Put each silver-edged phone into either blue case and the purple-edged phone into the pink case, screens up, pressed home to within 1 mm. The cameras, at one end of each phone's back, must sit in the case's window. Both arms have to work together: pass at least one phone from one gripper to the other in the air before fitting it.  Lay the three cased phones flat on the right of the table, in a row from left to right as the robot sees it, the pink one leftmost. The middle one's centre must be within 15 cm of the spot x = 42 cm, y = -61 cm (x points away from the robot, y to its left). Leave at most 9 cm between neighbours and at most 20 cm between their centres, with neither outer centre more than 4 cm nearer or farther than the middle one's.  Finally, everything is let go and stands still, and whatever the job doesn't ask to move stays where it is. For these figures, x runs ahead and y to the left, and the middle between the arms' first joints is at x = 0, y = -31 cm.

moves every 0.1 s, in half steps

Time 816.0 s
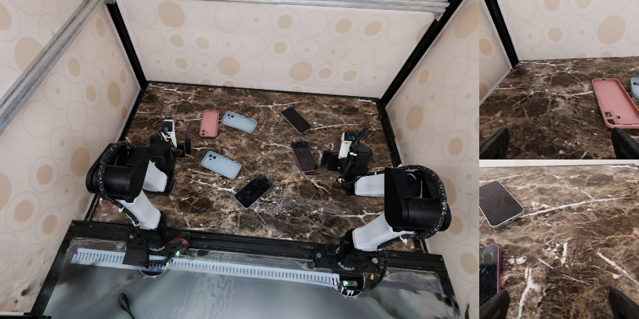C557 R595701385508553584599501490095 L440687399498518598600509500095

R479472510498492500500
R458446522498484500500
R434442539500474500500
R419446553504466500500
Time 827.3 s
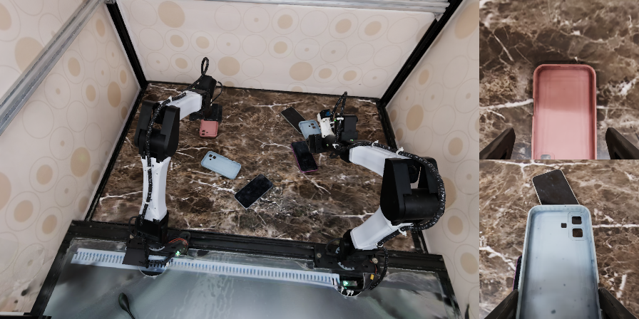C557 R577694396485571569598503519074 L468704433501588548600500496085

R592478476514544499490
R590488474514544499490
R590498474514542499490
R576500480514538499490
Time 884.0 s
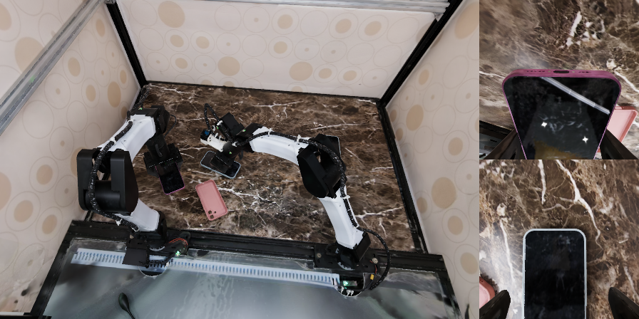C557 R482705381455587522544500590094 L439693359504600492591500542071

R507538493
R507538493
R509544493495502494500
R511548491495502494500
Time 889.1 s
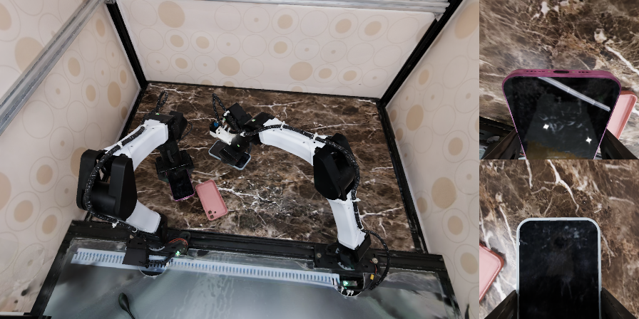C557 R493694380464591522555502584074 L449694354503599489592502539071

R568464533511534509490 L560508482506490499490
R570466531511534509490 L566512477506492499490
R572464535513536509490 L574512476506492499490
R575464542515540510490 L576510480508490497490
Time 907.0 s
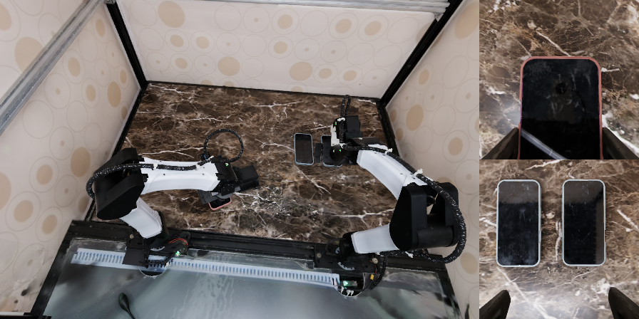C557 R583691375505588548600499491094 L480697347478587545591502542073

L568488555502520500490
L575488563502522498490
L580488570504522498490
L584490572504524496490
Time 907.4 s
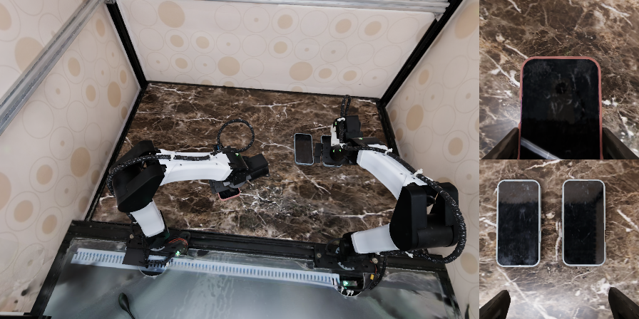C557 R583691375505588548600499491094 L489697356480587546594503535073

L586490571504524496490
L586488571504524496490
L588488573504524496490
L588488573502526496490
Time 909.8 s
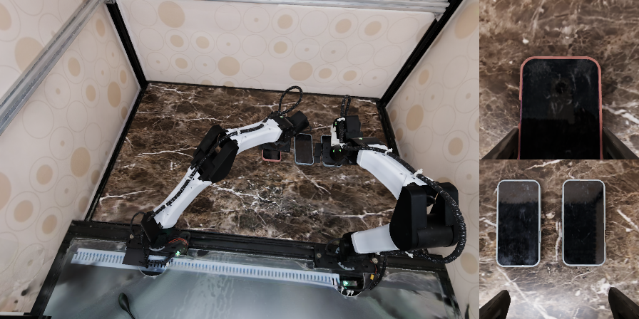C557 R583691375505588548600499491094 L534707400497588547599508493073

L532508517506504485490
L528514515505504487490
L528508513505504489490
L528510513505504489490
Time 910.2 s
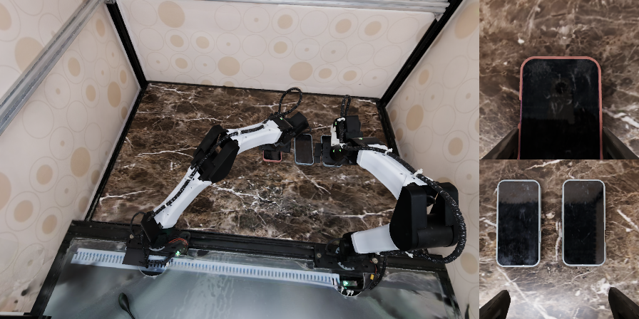C557 R583691375505588548600499491094 L535709400498588548600506493073

L526514513505504489490
L523520512503504490490
L523520512503504490490
L526514513503504490490
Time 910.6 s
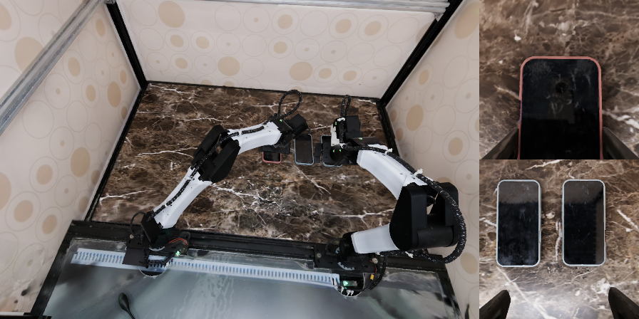C557 R583691375505588548600499491094 L535711400498588548600506493073

L526510513503504490490
L523508512503504492490
L523508510503504492490
L523508510503504492490
L523508510503504492490
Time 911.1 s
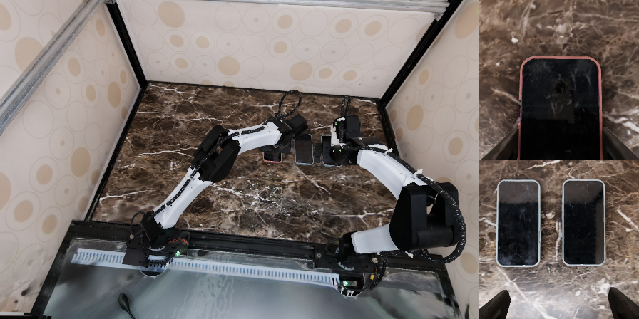C557 R583691375505588548600499491094 L536711400499587548600505493073

L519508508501504492490
L515506505501504494490
L508504503
L506502501
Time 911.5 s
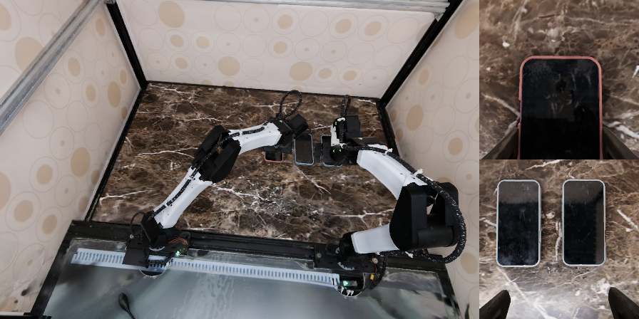C557 R583691375505588548600499491094 L537712401502587550600503491073

L504504500
L504504500
L504504500
L500502500500500498522
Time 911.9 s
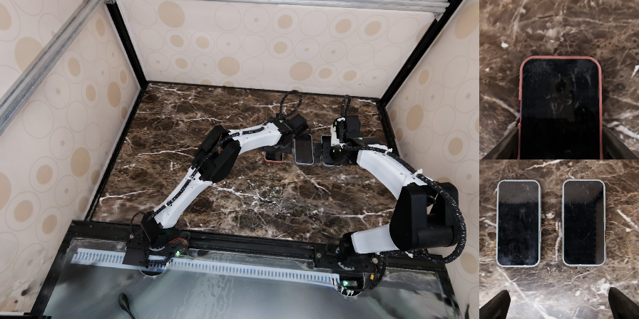C557 R583691375505588548600499491094 L538712401502587550600503491075

L498500498500500500522
L498498498500500500517
L494494497
L491472495
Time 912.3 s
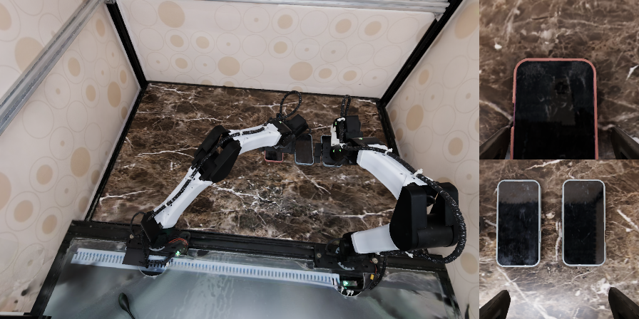C557 R583691375505588548600499491094 L539712402504586550600501490094

L489448493
L489426495
L491406495
L489400495
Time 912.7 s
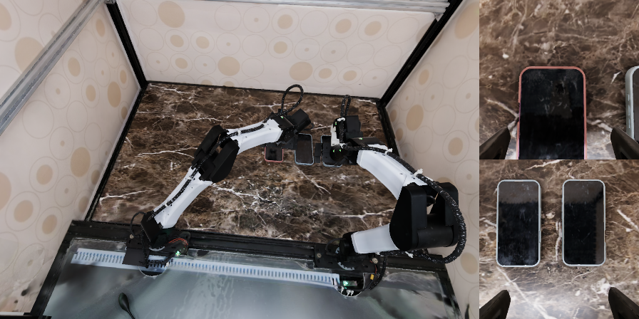C557 R583691375505588548600499491094 L540705403505586551600500490094

L481402490497500506500
L471420477497500508500
L462440466495498511500
L446448443495498511500
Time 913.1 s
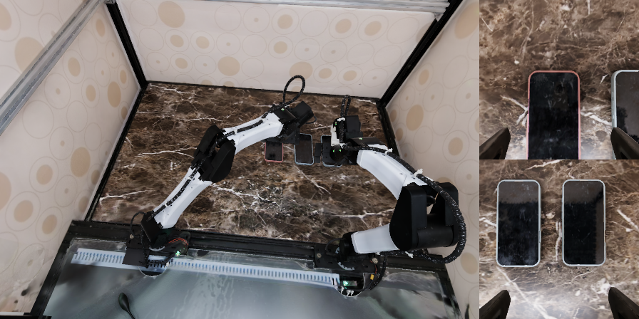C557 R583691375505588548600499491094 L539699402504587549600501490094

L438430428497498506500
L452420443
L466410447507498493500
L468426445507498491500
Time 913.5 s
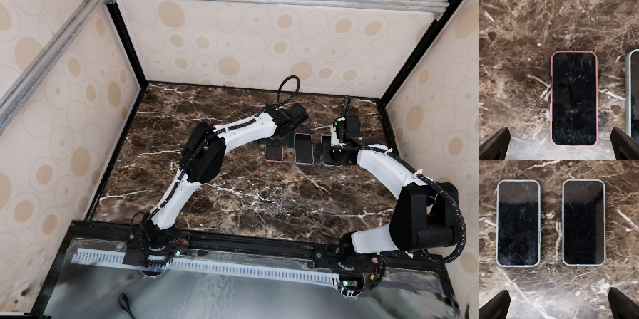C557 R583691375505588548600499491094 L531693394502588548599503490094

L457446436
L464456445506498495500
L474462459508496495500
L478470466508496495500
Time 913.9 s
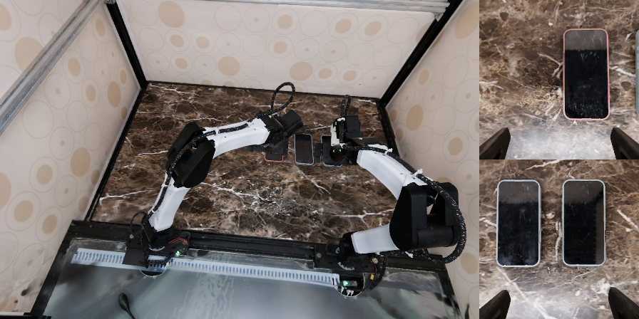C557 R583691375505588548600499491094 L526692386502588547599503490094

L481472474506496495500
L482470478506496497500
L484466482508496497500
L484464480508496497500
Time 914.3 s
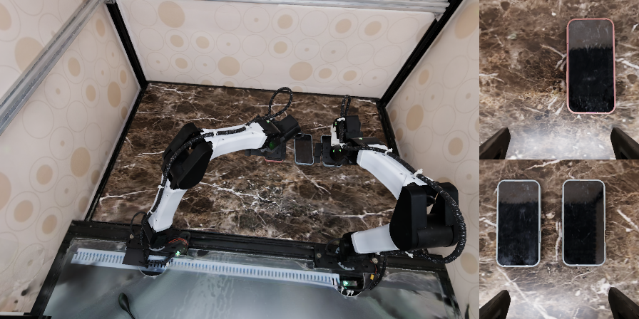C557 R583691375505588548600499491094 L524694383503588547599502490094

L482466480508498497500
L482466480508496497500
L484464486508496497500
L489462489506496497500
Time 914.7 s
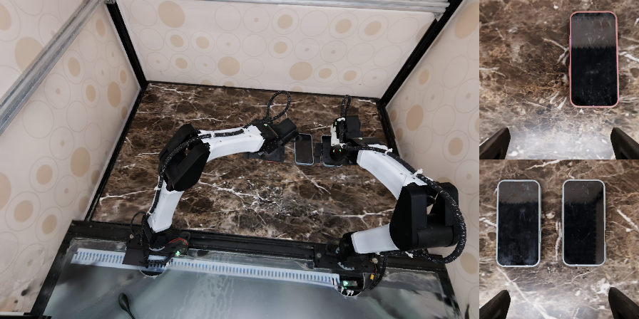C557 R583691375505588548600499491094 L523695381503588547599502490094

L489462493506496499500
L489464493506496499500
L489464493506498499500
L487464493506498499500
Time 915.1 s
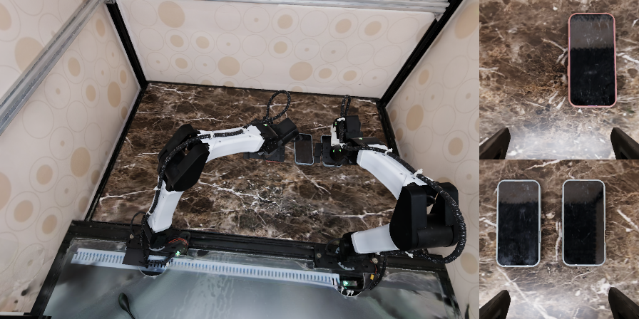C557 R583691375505588548600499491094 L523693381504588548600500490094

L487468493506498501500
L487480495
L490496497
L492506499
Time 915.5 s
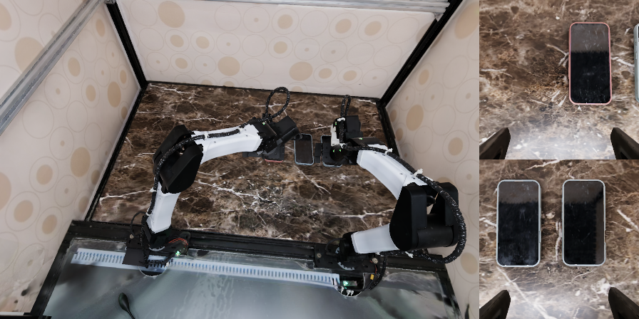C557 R583691375505588548600499491094 L522689380504586550600500491094

L496506498
L500506500
L502504500
L502504500
L502504500
L502504502
L502504502
L502504502
L502504500
L502504500
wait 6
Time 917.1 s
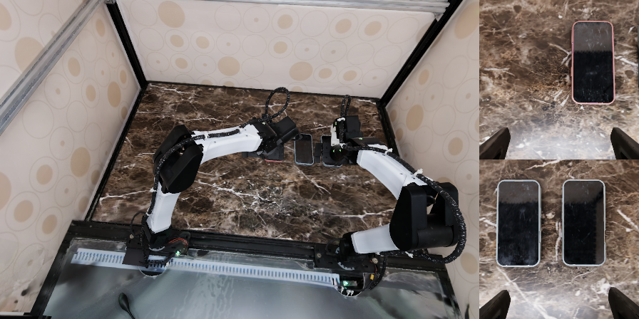C557 R583691375505588548600499491094 L521689380503587550600501491094

hold
hold
hold
hold
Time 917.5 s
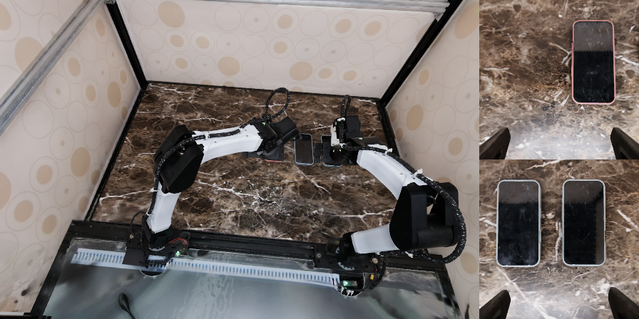C557 R583691375505588548600499491094 L521690380503587550600502491094

hold
hold
hold
hold
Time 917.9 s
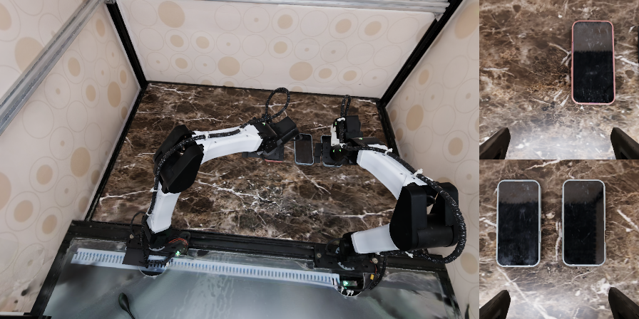C557 R583691375505588548600499491094 L522690380503587550600502491094

hold
hold
hold
hold
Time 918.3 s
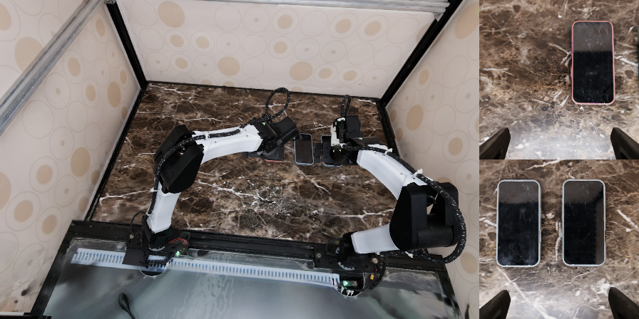C557 R583691375505588548600499491094 L522690380503587550600502491094

done
